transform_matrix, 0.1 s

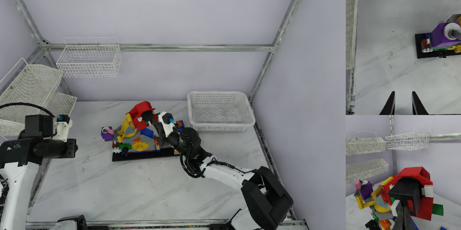R 355 19 279, 69 72 1, 72 -69 0, 0. L 249 324 267, 52 -1 -85, 0 -100 1, 21. Camera -120 -41 891, 65 -2 -76, -2 -100 1
right matrix: -0.007 0.724 0.689 0.355 -0.012 -0.689 0.724 0.019 1.000 -0.003 0.013 0.279; gripper: 0.000
left matrix: 0.855 -0.001 0.519 0.249 0.002 -1.000 -0.005 0.324 0.519 0.006 -0.855 0.267; gripper: 0.021

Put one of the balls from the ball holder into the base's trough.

right matrix: -0.009 0.725 0.689 0.348 -0.013 -0.689 0.725 0.006 1.000 -0.003 0.015 0.279
left matrix: 0.854 -0.002 0.520 0.249 0.001 -1.000 -0.005 0.324 0.520 0.005 -0.854 0.267
